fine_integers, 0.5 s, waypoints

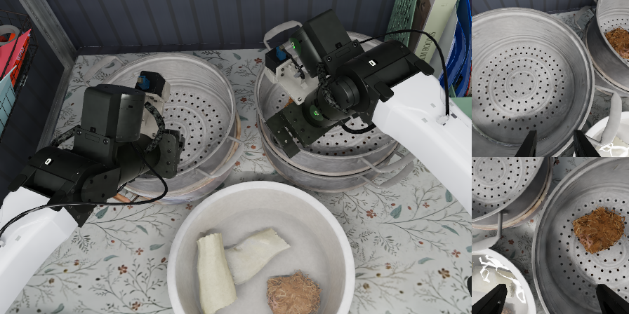R 389 -24 209, 31 33 -89, 67 -74 -4, 91. L 346 189 225, 65 -17 -74, -22 -98 4, 38. Camera 3 1 793, 48 11 -87, 6 -99 -10
38853,-2412,20916,-26891,-10131,-6196,9084,34592,18868,22527,28129,-2906,10816,3783

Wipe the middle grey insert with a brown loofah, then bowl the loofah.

47918,-6517,19104,-22121,-15092,-7293,9196,36270,9684,23279,23917,-13007,9750,3820
